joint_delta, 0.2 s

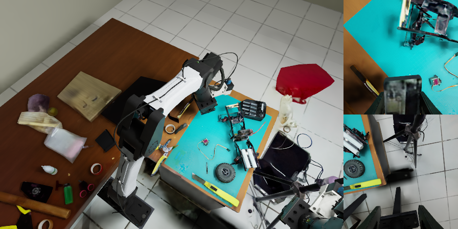R joints -16 69 76 -81 -1 -5, 221 -251 225, 28 -5 -96, -20 -98 0, 54. L joints -5 120 108 -63 12 31, 457 114 120, 21 -23 -95, -62 -78 5, 47. Camera 45 13 784, 40 26 -88, 54 -84 0

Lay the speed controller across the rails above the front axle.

R500500500500500500501 L461537578487498487490
